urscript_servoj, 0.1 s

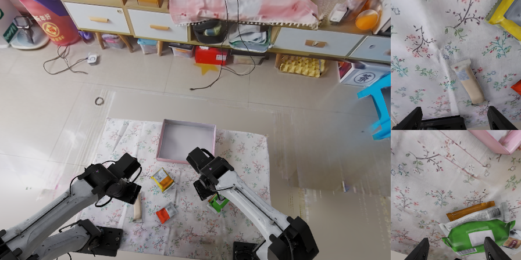R joints 45 97 74 -69 0 12, 208 -104 104, -2 -2 -100, 55 -84 1, 64. L joints -33 73 51 -68 0 -21, 162 205 96, 0 0 -100, -21 -98 0, 75. Camera 70 -48 920, 41 3 -91, 10 -99 2
servoj([0.7855, 1.6856, 1.2941, -1.2074, 0.0067, 0.2046]) # right
rq_move(82) # right
servoj([-0.5721, 1.2731, 0.8918, -1.1922, 0.0037, -0.3662]) # left
rq_move(52) # left

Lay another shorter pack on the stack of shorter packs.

servoj([0.6790, 1.5447, 1.1757, -1.2096, 0.0076, 0.1325]) # right
rq_move(80) # right
servoj([-0.7285, 1.3346, 0.8795, -1.1280, 0.0047, -0.4011]) # left
rq_move(50) # left
